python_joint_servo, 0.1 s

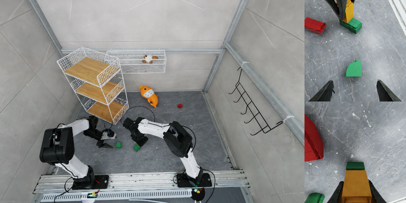R joints 55 119 89 -58 -1 98, 223 26 46, 0 4 -100, -68 -74 -3, 32. L joints 4 96 50 -56 43 107, 224 203 65, -11 -69 -71, -99 15 0, 67. Camera -135 -50 904, 65 -1 -76, -2 -100 0
right.servo_j([0.956, 2.069, 1.546, -1.014, -0.021, 1.708])
right.gripper.move(0.032)
left.servo_j([0.063, 1.670, 0.864, -0.985, 0.743, 1.874])
left.gripper.move(0.067)

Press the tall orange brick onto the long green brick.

right.servo_j([0.948, 2.194, 1.653, -1.100, -0.063, 1.740])
right.gripper.move(0.000)
left.gripper.move(0.068)
